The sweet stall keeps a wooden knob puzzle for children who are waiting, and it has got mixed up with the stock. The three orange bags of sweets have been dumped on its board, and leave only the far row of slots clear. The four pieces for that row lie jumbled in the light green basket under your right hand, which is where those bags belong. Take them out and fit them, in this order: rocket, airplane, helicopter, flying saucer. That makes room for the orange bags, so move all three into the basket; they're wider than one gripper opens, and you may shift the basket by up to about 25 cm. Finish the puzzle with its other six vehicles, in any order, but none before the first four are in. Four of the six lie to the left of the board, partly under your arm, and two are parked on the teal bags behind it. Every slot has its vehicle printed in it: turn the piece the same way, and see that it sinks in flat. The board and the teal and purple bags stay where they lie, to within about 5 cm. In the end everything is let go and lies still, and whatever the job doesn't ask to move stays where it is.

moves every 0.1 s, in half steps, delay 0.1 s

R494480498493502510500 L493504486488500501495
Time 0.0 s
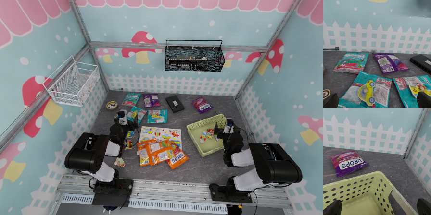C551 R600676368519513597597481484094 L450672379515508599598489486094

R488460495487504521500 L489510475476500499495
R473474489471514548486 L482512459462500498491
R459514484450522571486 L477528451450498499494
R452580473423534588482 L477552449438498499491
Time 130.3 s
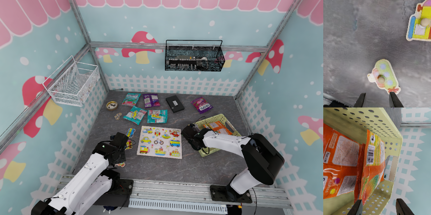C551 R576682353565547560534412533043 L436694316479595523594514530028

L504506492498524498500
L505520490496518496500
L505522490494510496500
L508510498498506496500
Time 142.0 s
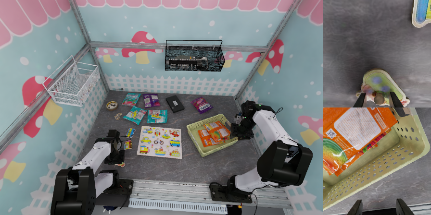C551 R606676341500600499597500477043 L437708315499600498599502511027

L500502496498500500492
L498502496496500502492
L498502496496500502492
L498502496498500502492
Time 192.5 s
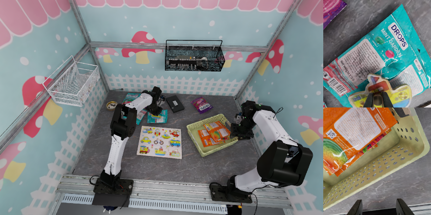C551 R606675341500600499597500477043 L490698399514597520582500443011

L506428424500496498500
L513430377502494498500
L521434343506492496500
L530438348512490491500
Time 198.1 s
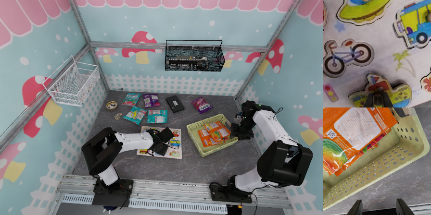C551 R606675341500600499597500477043 L499705335513596523589499454011

L492512494496500504500
L494508494
L494508494
L494508496
L494508494
L494508494
L494506496
L494506496
L494506496
L496506494
L496506494
L496506494
L496506496
L496506496
L496504496
L496506496
L496484496
L496462496
L498454498
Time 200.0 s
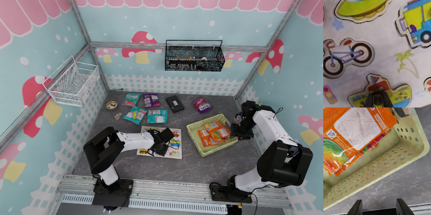C551 R606675341500600499597500477043 L498706334511597522589500454011

L504446502
L513450509508500492500
L519458515511500485500
L521470517513500485500
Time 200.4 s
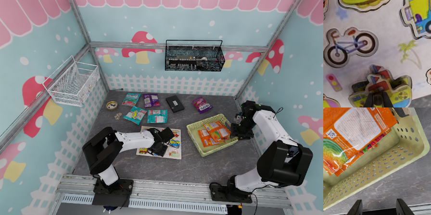C551 R606675341500600499597500477043 L496704333507598518589502454011

L521482517513500485500
L519490515511500487500
L519494517511500487500
L521490519511500487500
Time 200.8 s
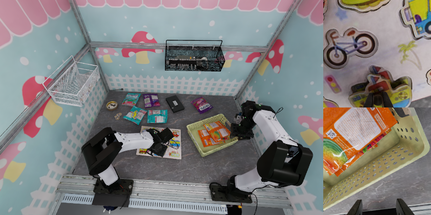C551 R606675341500600499597500477043 L496705333508598519589502454011

L519492517509500489500
L517488515509500489500
L517488515508500492500
L515486513508500492500
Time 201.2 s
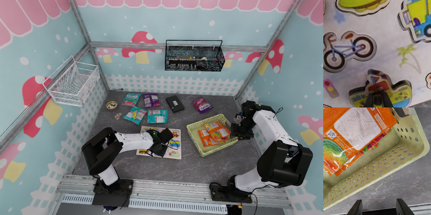C551 R606675341500600499597500477043 L497706333510597521589501454011

L515484513508500492500
L515484513508500492500
L515486513508500494500
L513486511508500494500
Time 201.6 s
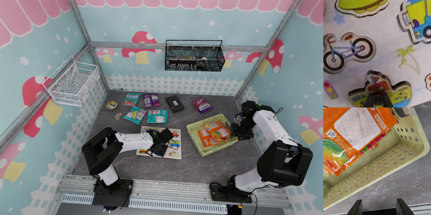C551 R606675341500600499597500477043 L498706334511597521589500454011

L511486509506500494500
L506488508506500496500
L504488506
L502490504
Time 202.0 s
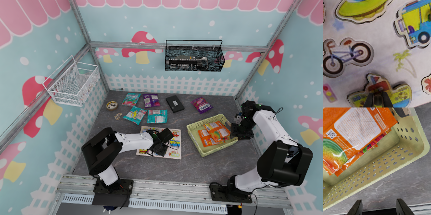C551 R606675341500600499597500477043 L499705334513596523589499454011

L502494502
hold
hold
hold
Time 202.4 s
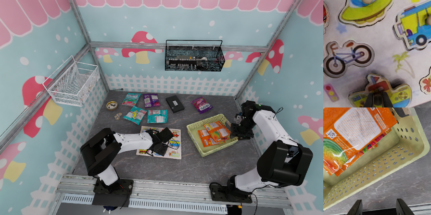C551 R606675341500600499597500477043 L499704335513596524588500453011

L498500498
L496502496498502502500
L496502496
L494504496
L494506494
L494506494
L494506494
L494506494
L494506494
L496504496
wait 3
L498504498
L498506498498500502500
L496510496496502504500
L496514496496502504500
L496516496494500504500
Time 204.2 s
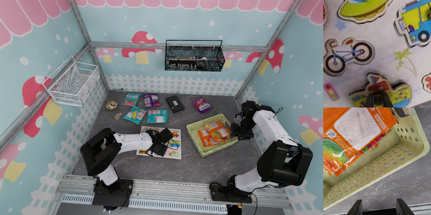C551 R606675341500600499597500477043 L498705334513596524588500453011

L496518496494500506500
L496518496494500506500
L496516496494500504500
L498512496
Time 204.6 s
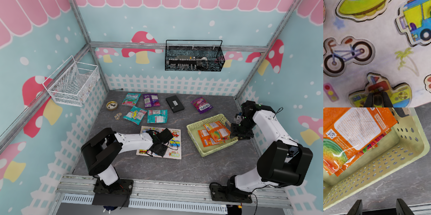C551 R606675341500600499597500477043 L498706334512597523588501452011

L498510498
L500510496
L500506498
hold
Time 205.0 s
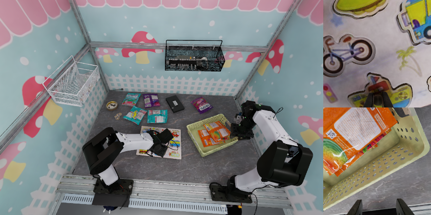C551 R606675341500600499597500477043 L497707334511597522588501452011

hold
L502502498498500500514
L500502498500500500514
L500502498500500500510
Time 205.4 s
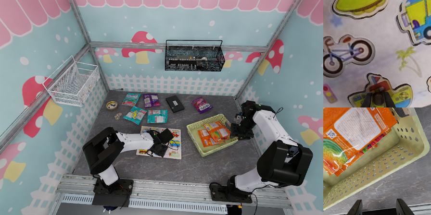C551 R606675341500600499597500477043 L497707334510597522588501452024

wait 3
L498476500
L498452500
L494422504
L495394514
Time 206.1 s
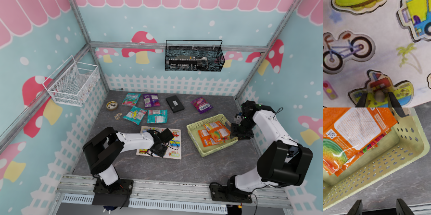C551 R606675341500600499597500477043 L497705333509598519588502452025

L465404558504498498500
L427432596502496500500
L397462620500494504500
L395474620
